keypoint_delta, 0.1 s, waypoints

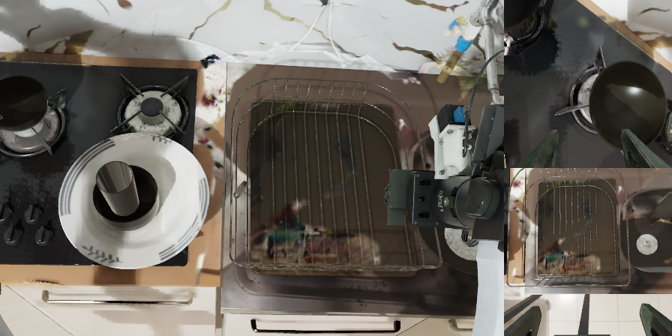R 273 607 289, -2 89 46, 100 3 0, 92. L -434 781 502, -9 82 56, 83 -25 50, 61. Camera 915, 6 88 47, 100 -7 0

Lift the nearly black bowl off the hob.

L500520520497501497503499503
